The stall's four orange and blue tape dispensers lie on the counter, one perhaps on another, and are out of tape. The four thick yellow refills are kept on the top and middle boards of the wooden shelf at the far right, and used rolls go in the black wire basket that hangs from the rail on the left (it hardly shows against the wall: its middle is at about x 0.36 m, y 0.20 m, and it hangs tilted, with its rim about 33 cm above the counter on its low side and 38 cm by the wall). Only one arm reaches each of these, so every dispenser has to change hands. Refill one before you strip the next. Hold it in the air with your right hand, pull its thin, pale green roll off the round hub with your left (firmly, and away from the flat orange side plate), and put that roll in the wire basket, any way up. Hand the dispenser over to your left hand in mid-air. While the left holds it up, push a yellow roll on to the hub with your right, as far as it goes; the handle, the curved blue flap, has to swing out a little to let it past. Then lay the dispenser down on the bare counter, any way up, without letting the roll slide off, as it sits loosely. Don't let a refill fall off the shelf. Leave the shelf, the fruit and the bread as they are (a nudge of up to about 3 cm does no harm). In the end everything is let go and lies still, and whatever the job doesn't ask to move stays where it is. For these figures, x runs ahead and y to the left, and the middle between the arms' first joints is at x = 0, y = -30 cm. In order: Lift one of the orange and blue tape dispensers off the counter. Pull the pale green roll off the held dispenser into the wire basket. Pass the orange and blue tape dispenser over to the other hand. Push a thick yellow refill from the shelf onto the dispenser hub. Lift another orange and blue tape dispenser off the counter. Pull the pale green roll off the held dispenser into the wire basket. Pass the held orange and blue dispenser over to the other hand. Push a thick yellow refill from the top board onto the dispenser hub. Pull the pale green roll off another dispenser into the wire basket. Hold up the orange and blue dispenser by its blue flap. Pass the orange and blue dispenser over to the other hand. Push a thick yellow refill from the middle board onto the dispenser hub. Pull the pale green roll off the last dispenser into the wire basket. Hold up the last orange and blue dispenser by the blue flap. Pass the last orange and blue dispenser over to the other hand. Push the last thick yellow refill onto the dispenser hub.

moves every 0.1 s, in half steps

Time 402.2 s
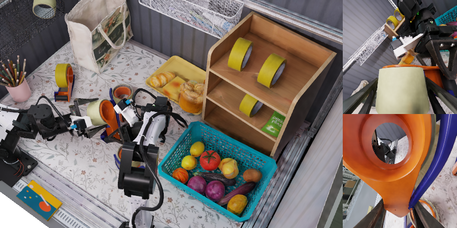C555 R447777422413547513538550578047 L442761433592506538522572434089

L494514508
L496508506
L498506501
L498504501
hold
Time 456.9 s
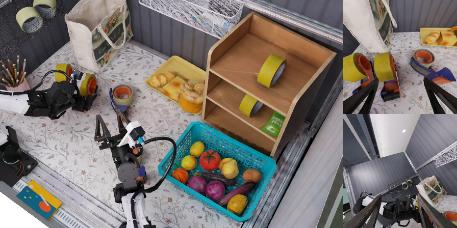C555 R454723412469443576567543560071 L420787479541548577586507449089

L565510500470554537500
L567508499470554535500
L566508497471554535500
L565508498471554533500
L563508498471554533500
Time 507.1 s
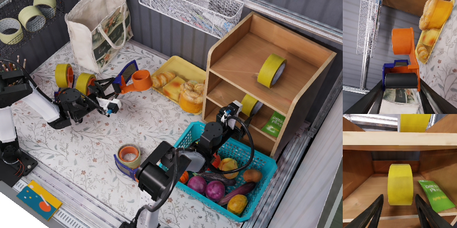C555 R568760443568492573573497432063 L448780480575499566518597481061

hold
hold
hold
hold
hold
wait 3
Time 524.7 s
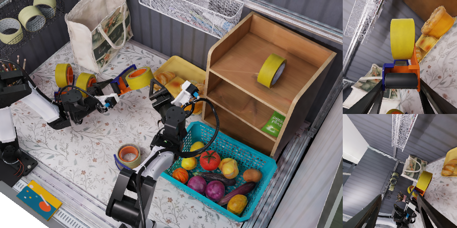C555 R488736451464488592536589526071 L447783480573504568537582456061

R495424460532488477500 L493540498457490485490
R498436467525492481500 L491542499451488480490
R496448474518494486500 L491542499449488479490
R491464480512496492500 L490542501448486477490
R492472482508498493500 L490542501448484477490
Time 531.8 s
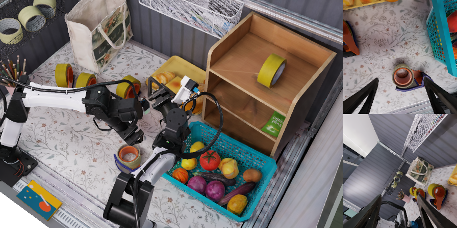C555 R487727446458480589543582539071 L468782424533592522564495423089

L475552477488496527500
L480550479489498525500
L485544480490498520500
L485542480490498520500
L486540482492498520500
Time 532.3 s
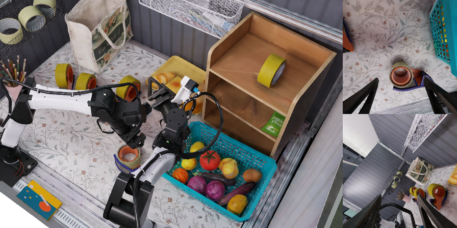C555 R487727446458480589543582539071 L468785422528594518565495425089

L484536484493500517500
L479534486495500516500
L477532487495500516500
L477532489495500516500
L477532489495500516500
L477532489497500516500
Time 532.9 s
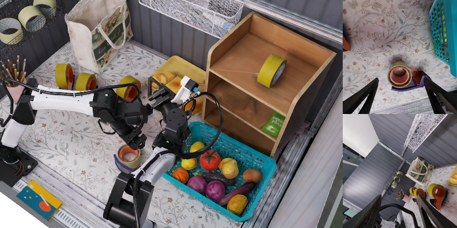C555 R487727446458480589543582539071 L469786422527595516566494425089

L478530490497500516500
L483524493498500513500
L487516498499500509500
L492506501
hold
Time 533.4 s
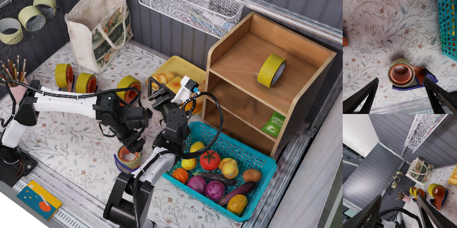C555 R487727446458480589543582539071 L466790420521597515566497425089

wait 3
L501496502
L501496502
L503494501
L503494501
L503494501
L503494501
L515520508
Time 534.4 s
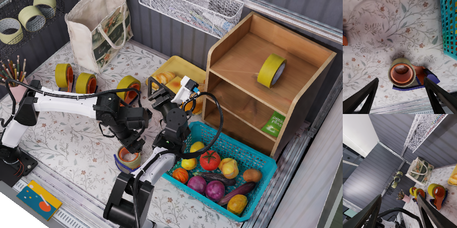C555 R487727446458480589543582539071 L466791420520597515566498425089

L527546517500502494500
L528554516500502494500
L531572517499506496500
L538580519498508494500
L532574515497508497500
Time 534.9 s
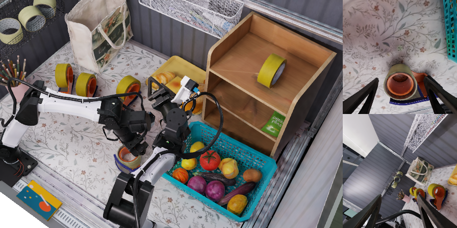C555 R487727446458480589543582539071 L469800422523596514565496424089

L527574512498508501500
L528566510497508499500
L512544492499506496500
L492528475499506496500
L490514476
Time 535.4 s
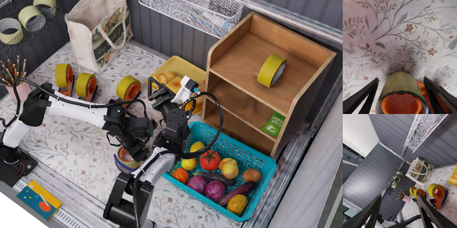C555 R487727446458480589543582539071 L469809422522597513563496423089

L491494472497502492500
L494476470498500488500
L491474473498498488500
L492478477499498490500
L494484481499498492500
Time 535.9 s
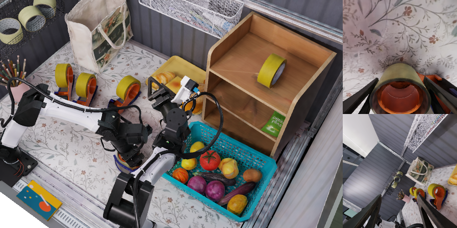C555 R487727446458480589543582539071 L465811417522597512562496422089

L495486485499498492500
L498486488500498494500
L499486496
L499486504501498497500
L496488508503498501500
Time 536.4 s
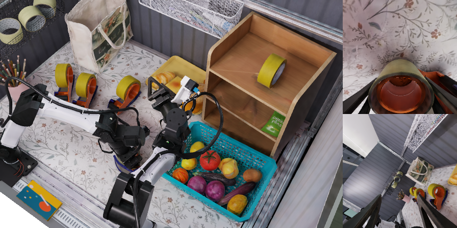C555 R487727446458480589543582539071 L463811416522597512563495422089

L497488509
L497486509
L498486507
L499486504
L499486504
L500486506
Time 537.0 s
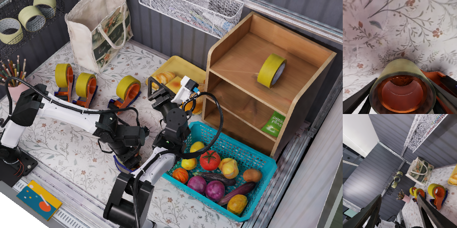C555 R487727446458480589543582539071 L462811416521597512563496423089

L502486506
L503486503
L505488503
L505490503
L505492503
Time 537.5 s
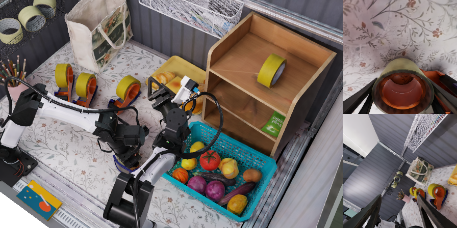C555 R487727446458480589543582539071 L462810416521597513563497423089

L504496501
L504498501
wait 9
L502502499500500500495
L502502499500500500495
L500502500500500500494
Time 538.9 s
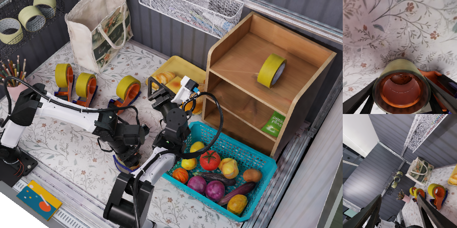C555 R487727446458480589543582539071 L462809416522597513563496423086

L500504500500500500494
L500504500500500500495
L500502500500500500495
L500502500500500500507
hold
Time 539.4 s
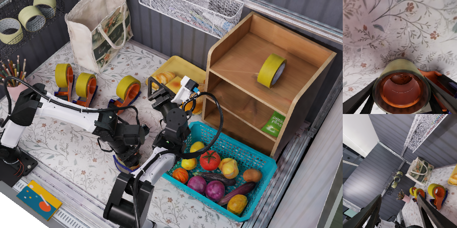C555 R487727446458480589543582539071 L462809416522597513563496423085

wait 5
L497504499
L497504499
L497502499
L496502499
L496502501
L496502501
R478498484511500494500 L496480501
R456498470519502487500 L494456500
R440492452528504482500 L471446516493498492500
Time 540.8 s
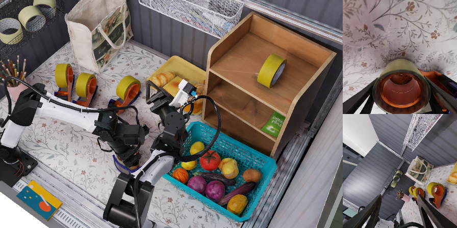C555 R484731445458480588544581539071 L462809417521597513563497423085

R429470439539506479500 L453438530487496481500
R440456440541510478500 L447440537486496475500
R445458440542512482500 L452454541482494470500
R445466440541514484500 L465472535478496465500
R445472440538514487500 L465488528477498468500
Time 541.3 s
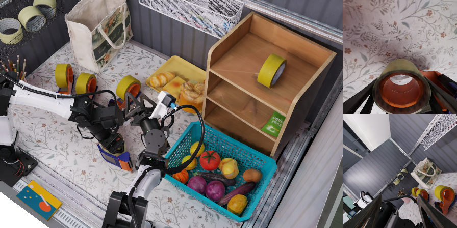C555 R469728433456467584552567553071 L447802426531595508568484428085

R444470439537514492500 L469484527474498466500
R446466438537514496500 L479472526472498461500
R454470444533514498500 L486468521475500462500
R460474448528514501500 L486456521472498461500
R465476451527514506500 L488448521467496458500
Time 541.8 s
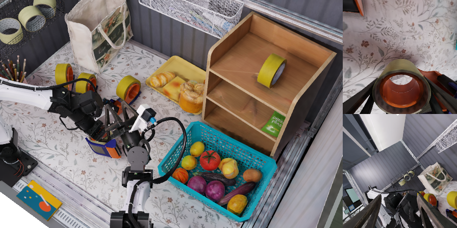C555 R456726422456454577554555563071 L436800434545589499569464438085

R480480466518512504500 L488436521461494458500
R500482481514512504500 L490424520459494459500
R513482494509510501500 L500412513455498460500
R511488496507508502500 L500408506454500463500
R505492496504504501500 L500404500451502466500
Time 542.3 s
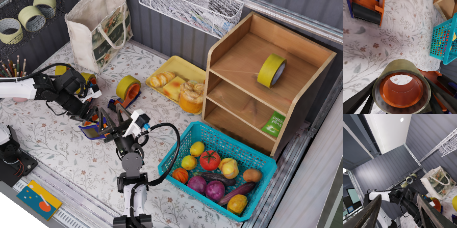C555 R454724419459449576555552565071 L431789443562577487567439457085

R505494496 L503394497449502466500
R504496499 L511376496448504464500
L513368496448504463500
L513394487458508470500
L511398484457510472500
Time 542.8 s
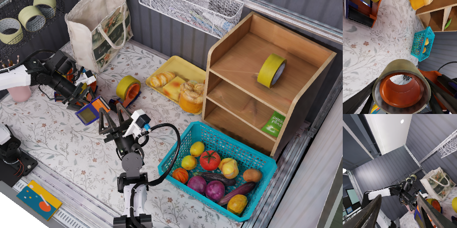C555 R454723419460448576556552565071 L430772447574563474558422477085

L511394484454510475500
L511402490458508476500
L514398491456508476500
L510398486453510478500
L511404488455510479500
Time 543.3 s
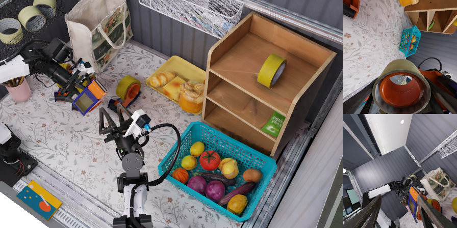C555 R454723419460448576556551565071 L431757449579550464551414493085

L511396488455512479500
L509390482453514480500
L510394484453514480500
L512394467456514483500
L513398449458516487500
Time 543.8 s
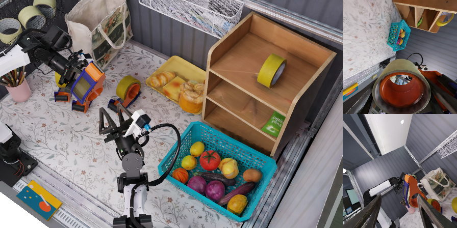C555 R454723419460448576556551565071 L433744449581538456545411507085

L517400442460518488500
L518426427469516495500
L519454422478514503500
L515470425485510505500
L512478439493506504500
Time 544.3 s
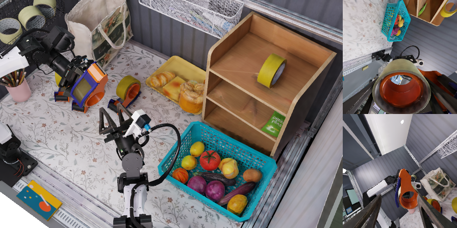C555 R454723419460448576556551565071 L437735437577534447550415517085

L508484461
L510490472497500503500
L509492476497500503500
L508490474
L506488475497502499500
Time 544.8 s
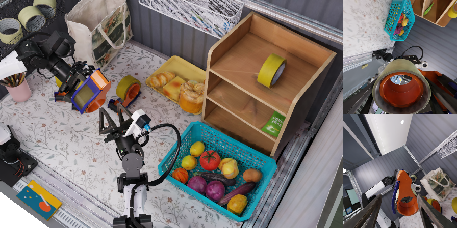C555 R454723419460448576556551565071 L438736433576539448555418519085

L506486475497504499500
L506484475
L508484474497504497500
L506482479498504494500
L505482484498504494500
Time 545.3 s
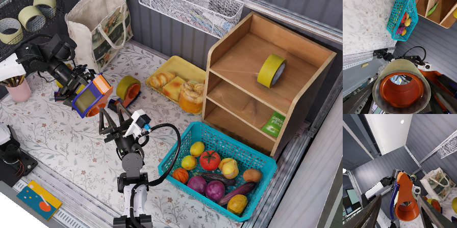C555 R454723419460448575556551565071 L439738429574542448558421519085

L503480489497504492500
L503480491497506491500
L503480489499506490500
L503478489499506490500
L503480489499506490500
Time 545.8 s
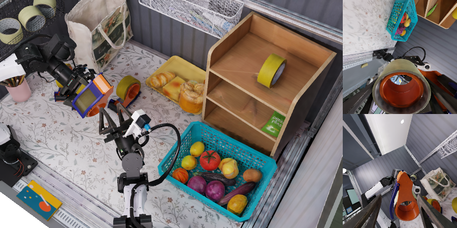C555 R454723419460448575556551565071 L439737429575542449558421519085

L501484491497506492500
L499488492496506495500
L500492494497504497500
L499494496
hold
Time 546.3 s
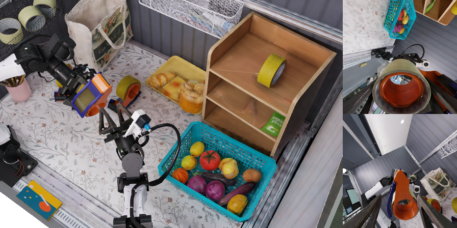C555 R454723419460448575556551565071 L439735428575539447556419519085

hold
hold
hold
R494484525499498503500
R489466550498496507500
R485460562496498508500
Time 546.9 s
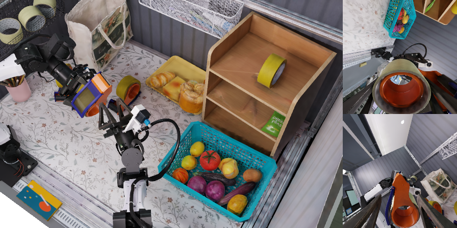C555 R454720423460447575555551566071 L439735428575539446556419519085

R485470556496500506500
R486484540495502504500
R490494535494502502500
R492500534492504503500
R492500532492504501500
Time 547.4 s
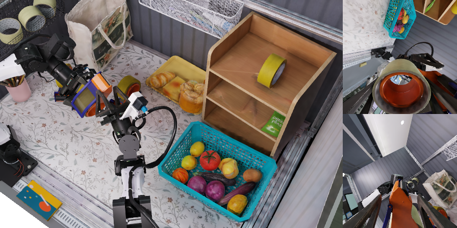C555 R451715429461446575554553566071 L439735428575539446556419519085

R491500530494504500500
R492500528496504499500
R494504525496504499500
R495506516
R498502507499504498500
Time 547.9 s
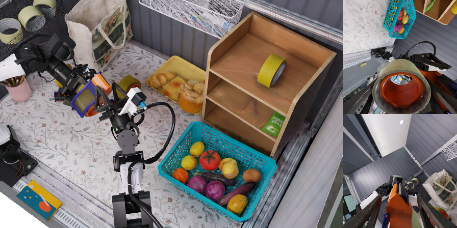C555 R451714432461447575554553565071 L439735428575539446556419519085

R499502504
R499502504
R499502504
R499502504
R499502504
R499502504
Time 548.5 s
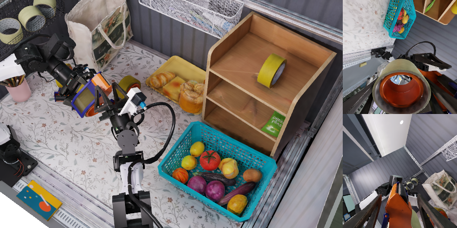C555 R451714432461447575555553565071 L439735428575539446556419519085

R497502505
R497502505
R499502504
R499502504
R499504504
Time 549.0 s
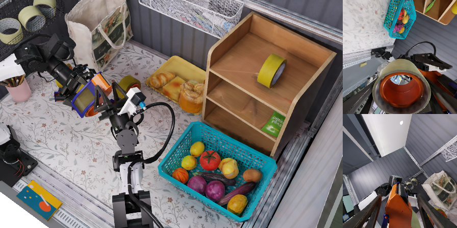C555 R451714432462447576555553565071 L439735428575539446556419519085

hold
hold
hold
hold
R499498498500498500460
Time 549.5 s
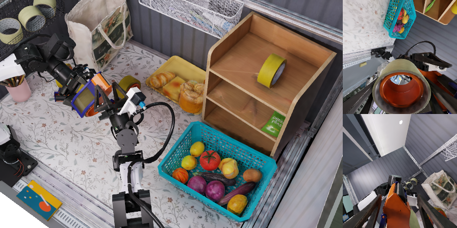C555 R451714432462448576555553564071 L439735428575539446556419519085

R499498498500498500460
R502500499500500500460
R503502501498500501460
R502502499498500501460
R502502499498500501460
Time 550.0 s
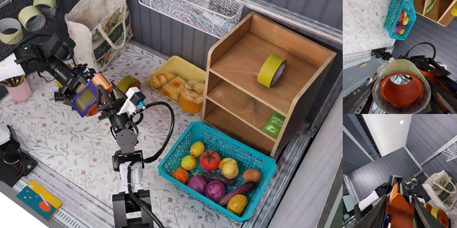C555 R450714432461447575555552565048 L439735428575540447556420520085

hold
hold
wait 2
R501502497 L497498503
R504504494 L494496508
R506504492 L492494513
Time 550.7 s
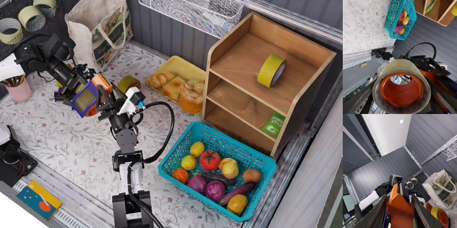C555 R450714432461448576555553565048 L439735428575540447556420519085

R510506491 L489494512
R513510489 L489496516
R517512488 L488496521
R523514486 L487496525
R527514485 L487492532
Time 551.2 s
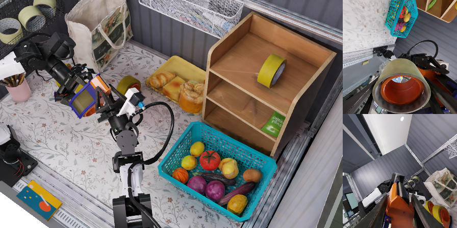C555 R449714430458449575553553566047 L437735428573540444557420517086

R527510487503506501490 L490490533499494498500
R528506489503508501490 L492490534499492498500
R521504493504508501490 L496496527500492500500
R506504494 L499506509
R504504494 L498510507
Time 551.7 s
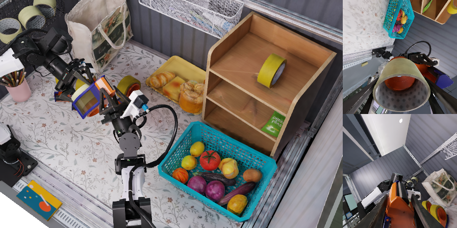C555 R452715429460448576554554565046 L436732431575538446554418518086

R504504494 L497510505
R503504497 L499508504
R504502499 L500508506
L500508506
L500508506
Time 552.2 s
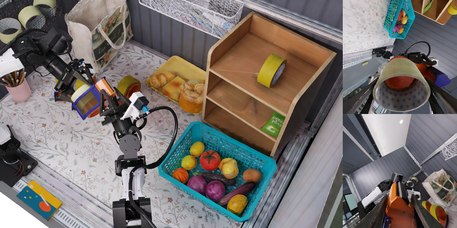C555 R452715429461448576554553565046 L436733432575539446555419518086

L501506504
L501506504
L501506502
L501506502
L501506502
L503506501
L501506502
L503506501
L503506501
L502506499
L502504499
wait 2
R504500494 L496500506
R507502489 L491496511
R510504484 L488494515
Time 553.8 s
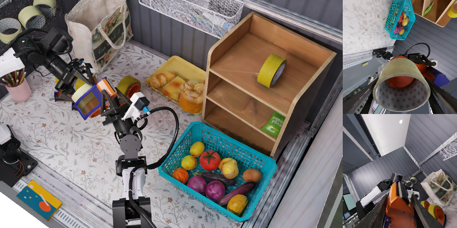C555 R453717429461449577555553564046 L436734433575540447556420520086

R510502480 L484488514
R503494478 L485476524503502495500
R498490480504496501490 L487466536505500490500
R492490484504494501490 L499460555510496484500
R492490484503494501490 L511462566515492480500
